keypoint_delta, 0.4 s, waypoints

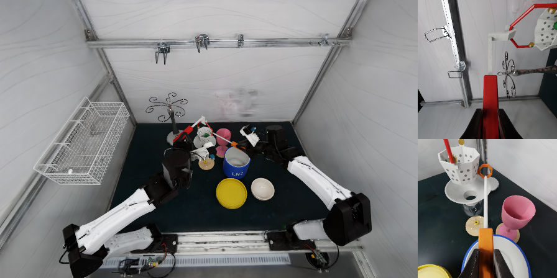R 145 638 492, -74 45 49, 56 1 83, 18. L -93 494 422, -3 4 100, -5 100 -4, 18. Camera 888, 0 77 64, 100 0 0

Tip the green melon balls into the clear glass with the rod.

R482496512510500515490500485 L499498500503485501501520500
